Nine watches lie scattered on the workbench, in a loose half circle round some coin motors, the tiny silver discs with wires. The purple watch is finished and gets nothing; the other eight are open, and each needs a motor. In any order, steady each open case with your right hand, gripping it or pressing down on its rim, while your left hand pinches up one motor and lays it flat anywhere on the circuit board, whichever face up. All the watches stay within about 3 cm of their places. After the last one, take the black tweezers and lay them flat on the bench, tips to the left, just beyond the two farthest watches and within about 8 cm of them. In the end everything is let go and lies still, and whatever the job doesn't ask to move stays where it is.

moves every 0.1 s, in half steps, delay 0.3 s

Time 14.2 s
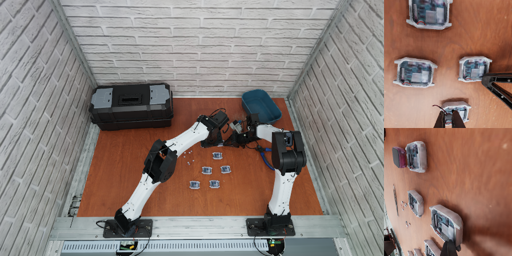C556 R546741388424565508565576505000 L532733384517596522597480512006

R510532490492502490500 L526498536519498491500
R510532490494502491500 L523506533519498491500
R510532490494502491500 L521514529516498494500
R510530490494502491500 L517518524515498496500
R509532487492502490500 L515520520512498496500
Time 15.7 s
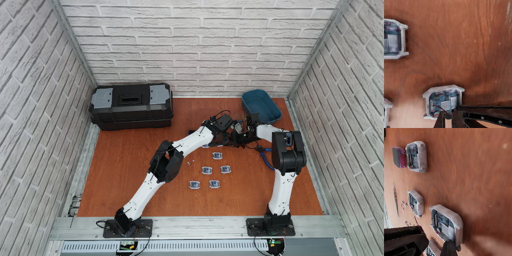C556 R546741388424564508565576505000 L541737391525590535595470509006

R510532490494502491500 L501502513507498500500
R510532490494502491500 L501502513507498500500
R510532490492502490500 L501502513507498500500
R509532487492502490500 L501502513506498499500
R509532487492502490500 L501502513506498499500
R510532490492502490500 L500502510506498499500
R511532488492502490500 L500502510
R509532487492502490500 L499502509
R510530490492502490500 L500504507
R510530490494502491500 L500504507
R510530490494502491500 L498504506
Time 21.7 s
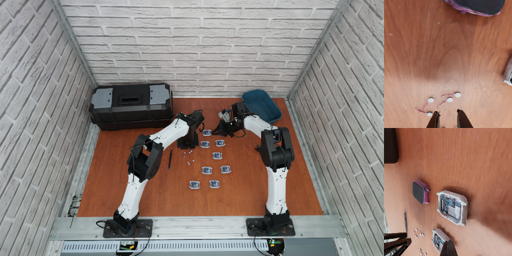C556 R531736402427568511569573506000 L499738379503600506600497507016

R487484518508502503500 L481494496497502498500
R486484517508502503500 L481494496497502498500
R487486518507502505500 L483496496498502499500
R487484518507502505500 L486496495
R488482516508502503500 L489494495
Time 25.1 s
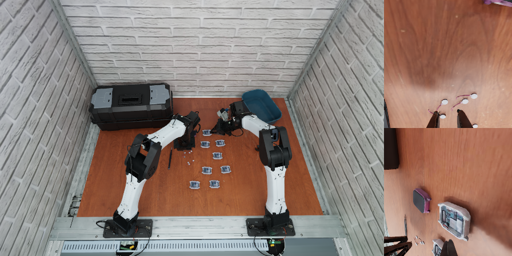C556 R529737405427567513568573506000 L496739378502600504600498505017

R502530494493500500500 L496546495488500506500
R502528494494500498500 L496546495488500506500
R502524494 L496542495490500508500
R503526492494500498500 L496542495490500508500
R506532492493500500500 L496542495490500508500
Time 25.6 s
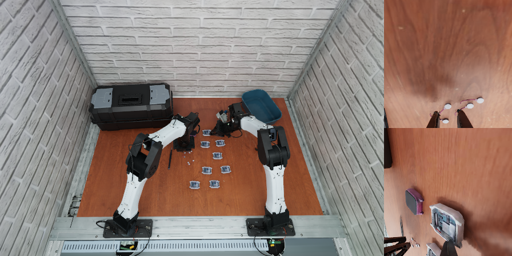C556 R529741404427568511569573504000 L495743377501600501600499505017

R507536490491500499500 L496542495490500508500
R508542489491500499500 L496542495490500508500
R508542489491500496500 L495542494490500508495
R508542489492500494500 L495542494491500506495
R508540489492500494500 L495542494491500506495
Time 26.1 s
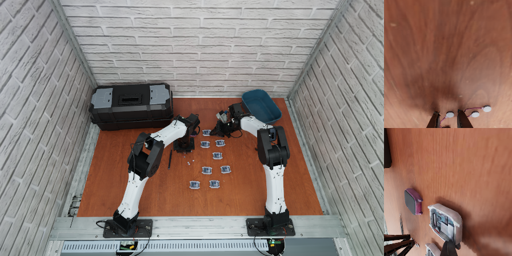C556 R529741404426567510567574504000 L495745377499600499600501505017

R508540489492500494500 L493542493490500508495
R508542489492500494500 L493542493491500509495
R508542489493500493500 L493542493491500509495
R508540489493500493500 L493542493491500509495
R508540489493500493500 L493542493491500509495
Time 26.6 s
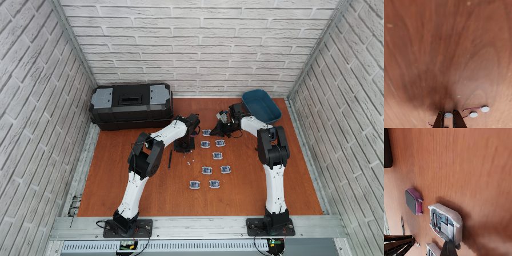C556 R529741404426566510567574503000 L495745377500600498600500505006

R508540489493500493500 L493542493491500509495
R508542489493500493500 L497514500498500503507
R508540489493500493500 L500484507506500499500
R508540489493500493500 L503474510507500497500
R508542489493500493500 L504446512511500495500
R508542489493500493500 L505422513512500494500
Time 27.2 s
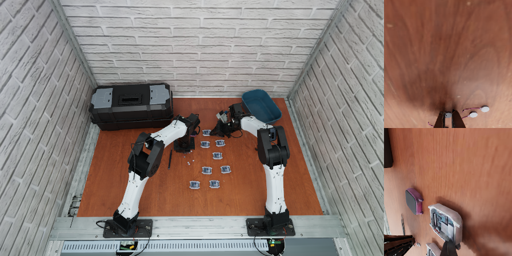C556 R529741404426566510567574503000 L495745377500600498600500505006

R508540489493500493500 L523424531519498491500
R508542489493500493500 L540434548525496486500
R508542489493500493500 L557458562526494484500
R508542489493500493500 L565478568526494484500
R508542489493500493500 L571486569523494484500
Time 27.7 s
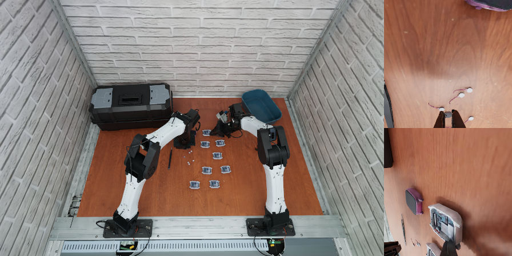C556 R529741404426566510567574503000 L497735379504600505600495505006

R508540489493500493500 L577508571522494486500
R508542489493500493500 L577528568518494488500
R508542489493500493500 L570532564517494490500
R508540489493500493500 L569532566520494489500
R508540489493500493500 L566526563520494489500
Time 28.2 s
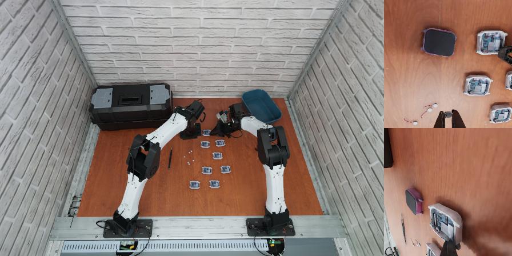C556 R529741404426566510567574503000 L508728392516596522598483506006

R508542489493500493500 L561524560520494489500
R508540489493500493500 L554526552517494490500
R508542489493500493500 L542526542513494495500
R508540489493500493500 L536528535512494494500
R508542489493500493500 L534530531511496495500
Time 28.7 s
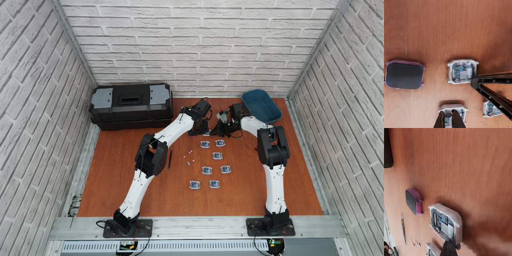C556 R529741404426566510567574503000 L517730401522593531597475506006

R508542489493500493500 L532532527511496495500
R508542489493500493500 L529536525510496497500
R508542489493500493500 L528538522510496497500
R508540489493500493500 L527542521510498497500
R508540489493500493500 L525546520508498499500
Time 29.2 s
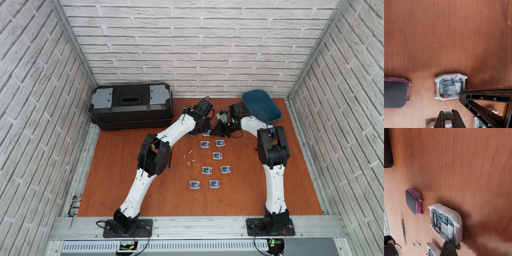C556 R529741404426566510567574503000 L521731405524590536596472506006

R506540487493500493500 L520546514
R506540487493500493500 L518544510
R508540489493500493500 L515540506
R506540487493500493500 L514540505
R506540487493500493500 L512540504
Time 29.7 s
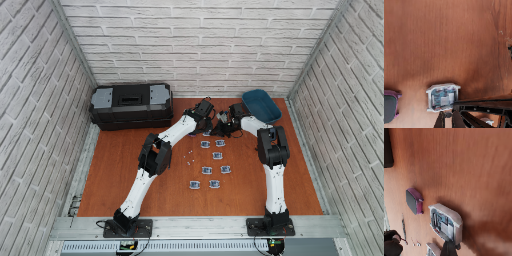C556 R529741404425566510566575503000 L523732408527588540595469505006

R506540487493500493500 L512542504
R506540487493500493500 L512542504
R506540487493500493500 L509536501
R508540489493500493500 L508522503
R508540489493500493500 L507516505
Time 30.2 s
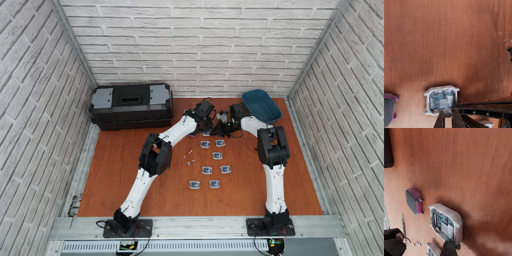C556 R529741404425566510566575503000 L524734408526588540595469505006

R506540487493500493500 L508518503
R506540487494500491500 L507518505
R506540487494500491500 L508518503
R506540487494500491500 L508518503
R508540489494500491500 L508518503
R506540487494500491500 L506518502
R506540487494500491500 L506518502
R508540489494500491500 L506518502
R508540489494500491500 L506518502
R508540489494500491500 L506518502
R506540487494500491500 L506518502
R506540487494500491500 L506518502
R506540487494500491500 L504516501
R508540489494500491500 L502510501
R506540487494500491500
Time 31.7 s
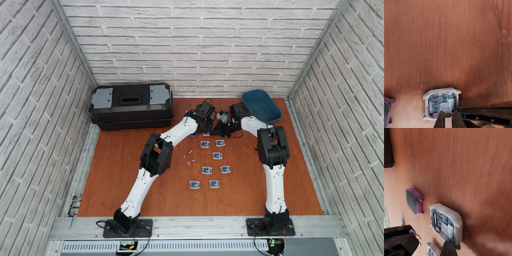C556 R529741404425565509566575503000 L524736408526588541595470506006

R506540487494500491500
R508540489494500491500
R506540487494500491500 L502510501497500500500
R506540487494500491500 L500522500
R506540487494500491500 L500526500496500502500
R508540489494500491500 L500524500496500502500
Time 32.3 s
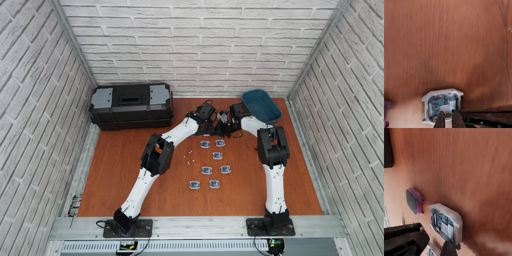C556 R529741404425565509566575503000 L525738408525588540595470506006

R508540489494500491500 L498520499
R508540489494500491500 L498516499496500502500
R506540487494500491500 L498516499
R506540487494500491500 L498522499
R508540489494500491500 L498528496495500504500
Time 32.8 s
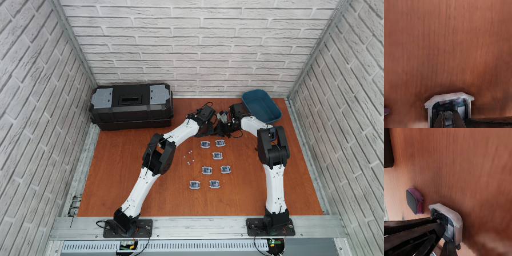C556 R529741404425565509566575503000 L524742408523589538596472507006

R508540489494500491500 L498536496495500504500
R506540487494500491500 L498534496495500504500
R508540489494500491500 L498534496495500504500
R508540489494500491500 L498534496495500504514
R506540487494500491500 L498534496495500504505
R506540487494500491500 L493534495494500505500
R506540487494500491500 L492538494492500504500
R506540487494500491500 L495536494490500503500
R506540487494500491500 L495536494490500503500
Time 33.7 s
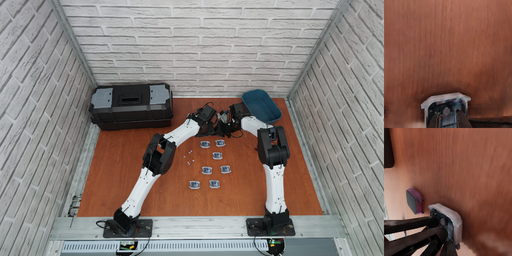C556 R529741404425565510566575503000 L525742408523589539596473506012

R506540487494500491500 L495536494492500501500
R503506495500500493500 L497506498497502498500
R500472503509500494500 L499476502501502496500
R499436504511500495500 L500434503505502493500
R499400504515500496500 L502390504506502492500
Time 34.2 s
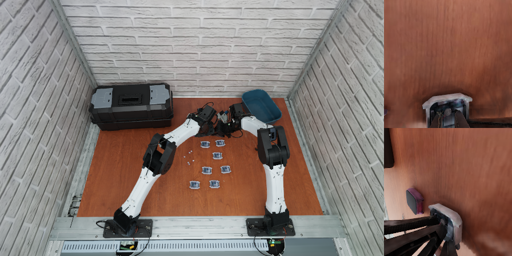C556 R529741404425565509566575503000 L525742408523589539596473507011

R499394494514504498500 L491378479497504498506
R498392486514508500500 L479374456489508505506
R499414484512508501500 L475400448487508505500
R496448470506508502500 L467432428483510510500
R495472465504508501500 L463454413480512511500
R496480458503510502500 L459464398479512512500
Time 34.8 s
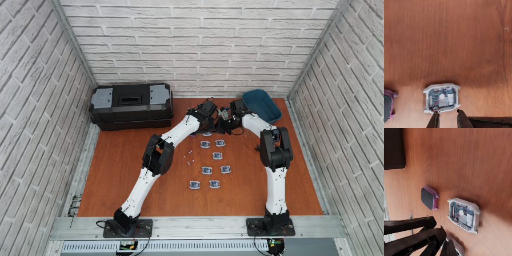C556 R528730403427567514568573505000 L523731406521591536597475507017

R494468474508508503500 L470464418485510507500
R494460481514508505500 L472468422487510505500
R494460484515508506500 L469474422487510505500
R495470472512510504500 L461482409483512507500
R494470481512508504500 L470478428487510505500
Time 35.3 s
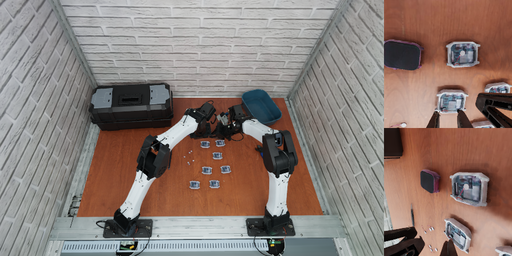C556 R527732395428568514569573500000 L517730392515596525598484505017

R493474485512508504500 L475484428487510505500
R495478489514510505500 L477490432487510505500
R498482486512510504500 L473498427485510507500
R496480488512508504500 L476494437488510504500
R497472498514506505500 L483484451492508501500
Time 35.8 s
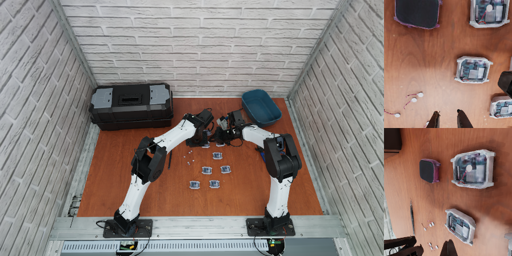C556 R526735389429568517569573498000 L511733379508599515600491503017

R498470503514506505500 L488482465493506500500
R499472504514506505500 L494484474494506498500
R499474504512506504500 L493488475493506500500
R498474503511504505500 L491492474493506500500
R499472504511504505500 L493492475493506500500
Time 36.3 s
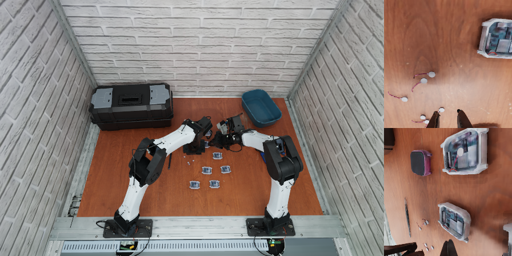C556 R526738386429568519569573496000 L508737372504600508600496501017

R500472503511504505500 L492496473493506500500
R500476500509504504500 L496496475493506500500
R499476502510504502500 L496498475493506500500
R498472503510504502500 L497492480493506500500
R499470504510502502500 L495490482494504498500
